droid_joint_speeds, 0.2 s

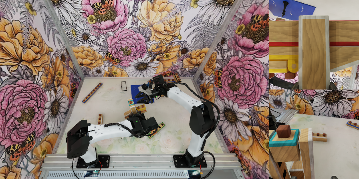R joints 26 108 90 -36 -69 -52, 322 26 229, -22 93 -30, 97 23 -1, 40. L joints -70 92 68 -47 -60 98, 249 45 183, 87 14 -47, -26 94 -21, 31. Camera -124 54 866, 64 -1 -77, -1 -100 1

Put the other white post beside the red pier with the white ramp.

[-0.08, 0.00, 0.08, -0.21, -0.04, -0.18, 0.57, -0.01, -0.02, -0.02, 0.03, 0.01, 0.01, 1.00]
